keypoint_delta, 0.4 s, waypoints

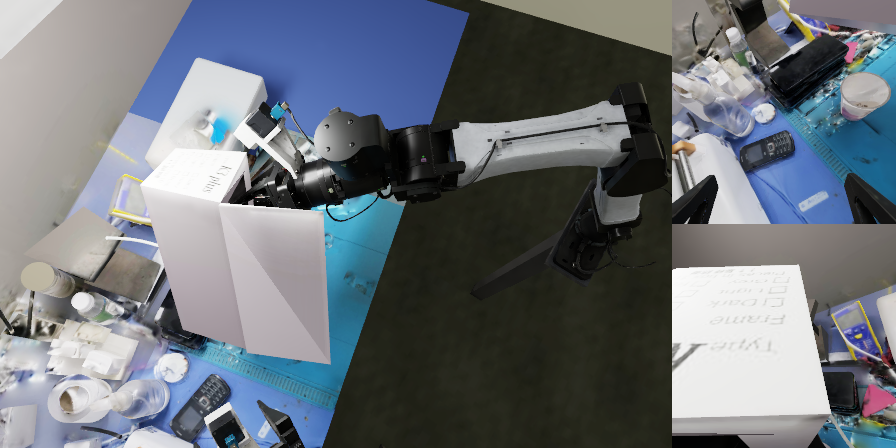R -126 579 210, -94 30 -14, 8 63 77, 22. L -143 690 -79, -53 60 59, 82 20 54, 94. Camera 867, 0 95 30, 100 0 0

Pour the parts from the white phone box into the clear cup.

R492502500501496505494469472 L500500500504501503496499498
